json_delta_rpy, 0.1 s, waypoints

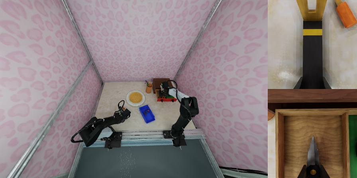R 432 -265 101, 45 -3 -89, -5 -100 0, 19. L 194 219 15, 48 15 -87, 29 -96 0, 24. Camera -134 87 887, 64 -1 -77, -2 -100 -1

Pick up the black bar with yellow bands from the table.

{"right": {"position": {"x": 1.0, "y": 0.3, "z": -3.6}, "rotation": {"roll": 0.5, "pitch": -0.4, "yaw": 0.0}, "grip": 0.07}, "left": {"position": {"x": 0.0, "y": 0.3, "z": 0.0}, "rotation": {"roll": -0.1, "pitch": -0.2, "yaw": -0.4}, "grip": 0.14}}
